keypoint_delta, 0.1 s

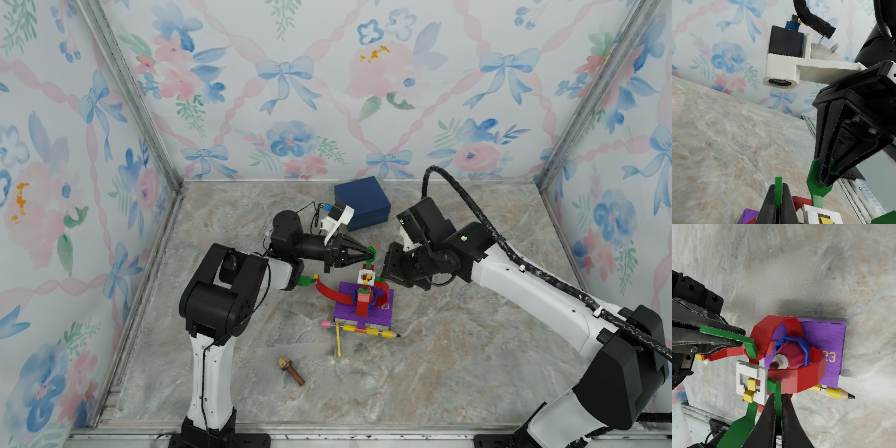R 105 703 420, -44 85 28, 86 49 -14, 3. L 69 705 474, 98 -3 -18, -17 -41 -90, 3. Camera 881, 0 78 62, 100 0 0

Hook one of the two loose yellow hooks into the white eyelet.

R496490499521513498515506499 L500500500501502504499498496
